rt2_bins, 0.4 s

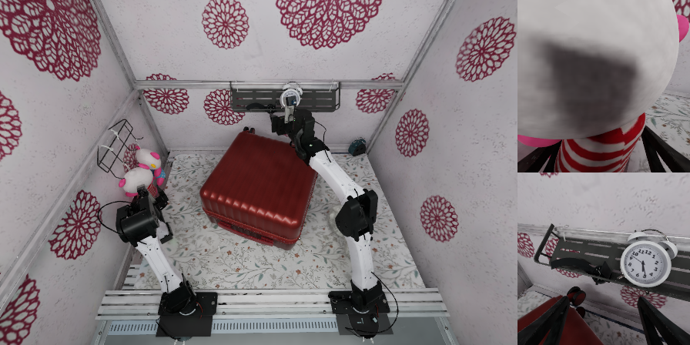R 606 -42 371, 95 31 -8, 31 -95 0, 84. L 424 552 90, 86 51 -1, 51 -86 -2, 92. Camera -125 59 894, 63 -1 -77, -1 -100 0

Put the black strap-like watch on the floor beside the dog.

0 129 128 128 128 129 128 23 128 128 128 128 128 128 0
